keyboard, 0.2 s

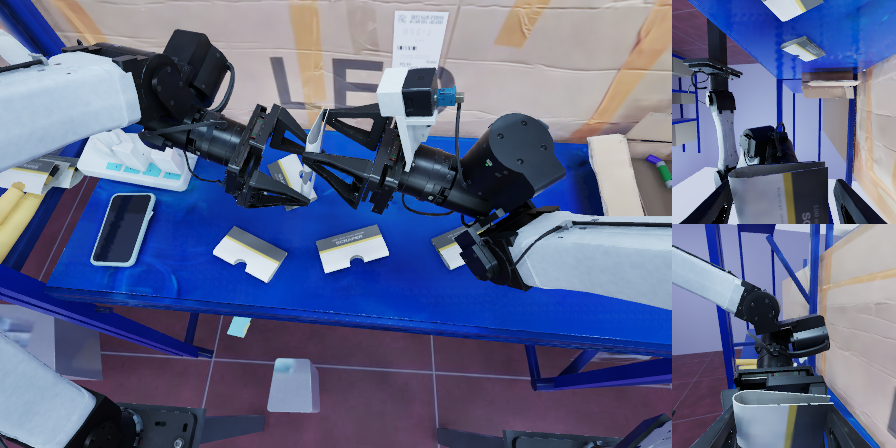R -24 297 267, -94 -17 29, 29 3 96, 62. L -49 367 269, 91 36 -22, 23 -1 97, 74. Camera 559, -3 88 47, 100 3 0

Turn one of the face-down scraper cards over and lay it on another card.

R> r2 x17 L> x6
